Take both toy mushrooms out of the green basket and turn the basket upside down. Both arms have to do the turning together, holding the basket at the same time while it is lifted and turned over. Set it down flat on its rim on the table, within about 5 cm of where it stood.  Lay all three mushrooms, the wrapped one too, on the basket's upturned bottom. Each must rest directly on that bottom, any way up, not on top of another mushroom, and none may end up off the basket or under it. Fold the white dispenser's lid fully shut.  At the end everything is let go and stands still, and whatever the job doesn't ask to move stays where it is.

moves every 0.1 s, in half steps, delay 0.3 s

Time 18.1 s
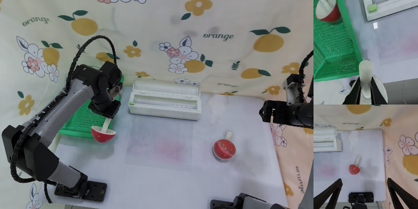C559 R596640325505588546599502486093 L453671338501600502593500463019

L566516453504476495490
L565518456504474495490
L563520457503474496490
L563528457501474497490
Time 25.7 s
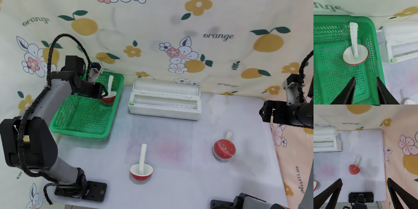C559 R596640325505588546599502486093 L439680373533586539593479469042

L487524534512508498500
L489522531512508498500
L488522529511506496500
L488524529510506497500
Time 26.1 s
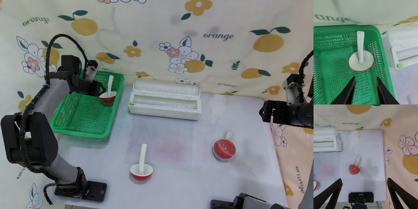C559 R596640325505588546599502486093 L436681378534583544592480466042

L488526527510506497500
L492526523508504498500
L494522519505504497500
L497520515504504498500
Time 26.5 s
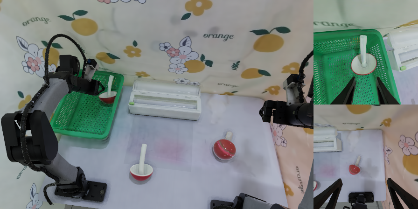C559 R596640325505588546599502486093 L434681381535581547592481464042

L498520513504504498500
L498518513504504498500
L498518513504504498500
L497518511
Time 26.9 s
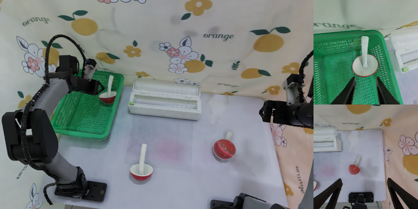C559 R596640325505588546599502486093 L433682382535581548591481464042

L498514505
L499506503
hold
hold
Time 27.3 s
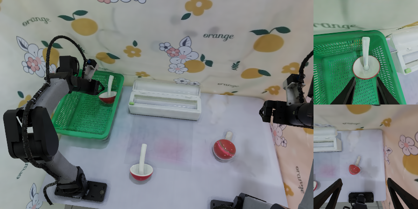C559 R596640325505588546599502486093 L433684383536580548591481463042

hold
hold
hold
L511522517500498500508
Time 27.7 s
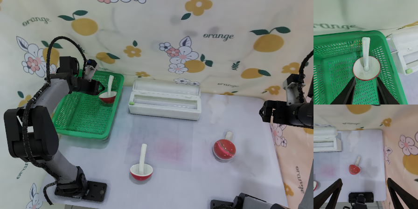C559 R596640325505588546599502486093 L433684384537579548591481462042

L520540532500498500508
L527552542500498500505
L523540533
L520526532502494504500
L515516533505494504500
L514518534504492503500
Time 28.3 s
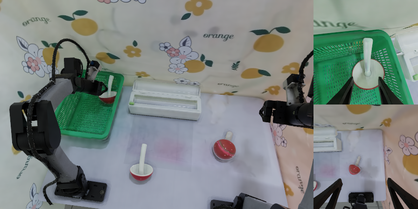C559 R596640325505588546599502486093 L434690387538580548590480462050

L513516532504494503500
L509510529504494503500
L508504527504494503500
L510500527504494503500
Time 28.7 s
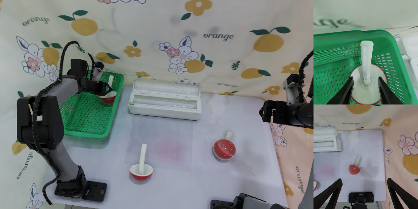C559 R596640325505588546599502486093 L438696390537580547590480462050

L511498528504494503500
L509498529506494503500
L508496527506494503500
L506492524505496504500
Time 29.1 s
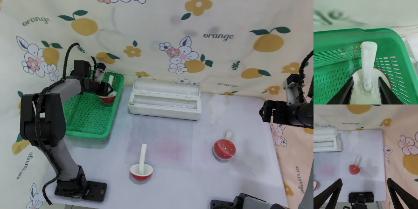C559 R596640325505588546599502486093 L438699391537580547591480462050

L503490519504496503500
L502490517504496503460
L503490514504496503460
L503490514504496503469
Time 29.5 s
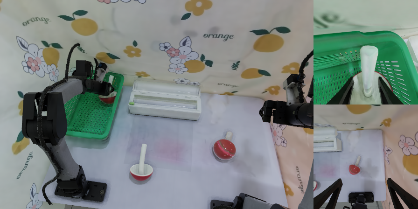C559 R596640325505588546599502486093 L439700393537580548591481463050

L502490512503496501484
L501492511503496501485
L501496506500498500485
hold
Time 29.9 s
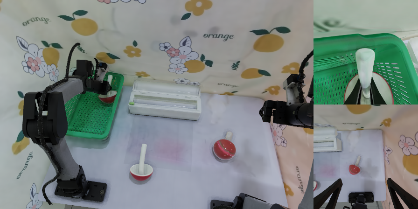C559 R596640325505588546599502486093 L440699394536580548591482463017

hold
hold
hold
hold
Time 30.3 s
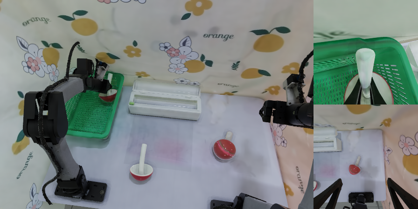C559 R596640325505588546599502486093 L440699396535580550592482464017

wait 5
L499456489
L497412481
L496370475
L497338470
L497332461
L497346452
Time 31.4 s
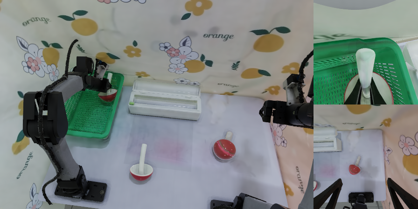C559 R596640325505588546599502486093 L440695395535581547592481465017

L521384425492500502490
L542414402488498502490
L560454392484498504490
L560478401487496505490
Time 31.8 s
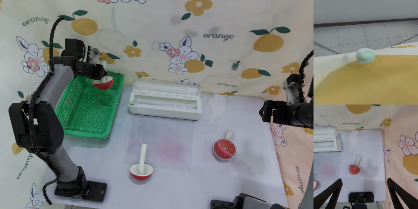C559 R596640325505588546599502486093 L440669394535578552592483464017

L551502413487492505490
L524514439489490504490
L522514445491488505490
L529506444494488506490
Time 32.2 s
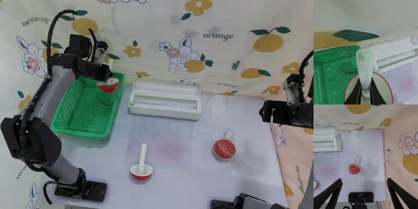C559 R596640325505588546599502486093 L450659382536580548591483461017

L542504431496490505490
L530498447499492503490
L524500448497488504490
L528504446496488505490
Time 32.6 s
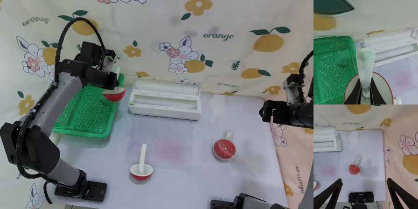C559 R596640325505588546599502486093 L459662371532584543592483464017

L538508436494488506490
L526506447496490505490
L521506450497488504490
L523508446497486504490
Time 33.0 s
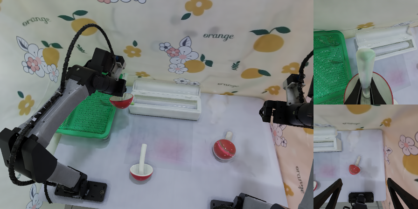C559 R596640325505588546599502486093 L466662365531585542592484465017

L534512436498488505490
L523506451499490503490
L518508454499488503490
L520510453501486502490
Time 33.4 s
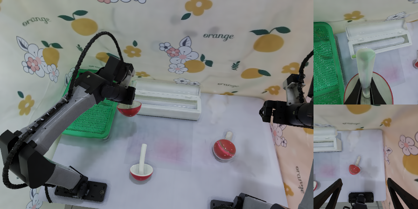C559 R596640325505588546599502486093 L474664356530587540593484466017

L532514442502488504490
L521508455503490501490
L518506463504486500490
L522510461507486501490
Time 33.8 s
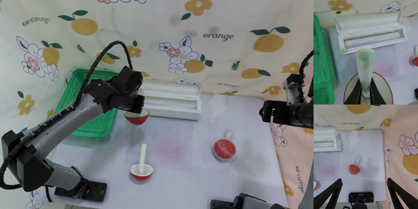C559 R596640325505588546599502486093 L484666346529588538593485466017

L537512450509488500490
L526508463508490498490
L523510471510486497490
L528516471510486497490
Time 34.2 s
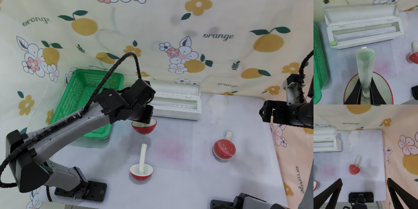C559 R596640325505588546599502486093 L491668337527589538593485466017

L541522457512488498490
L529520470508490498490
L528522476511486499490
L530524475511486499490
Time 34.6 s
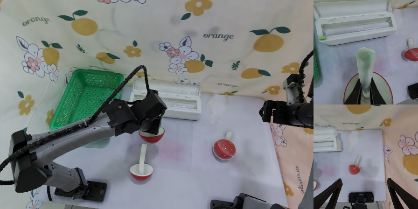C559 R596640325505588546599502486093 L498669329529587540593485466017

L541526462512488498490
L530522472511490499490
L528520476510488497490
L532518476511486496490
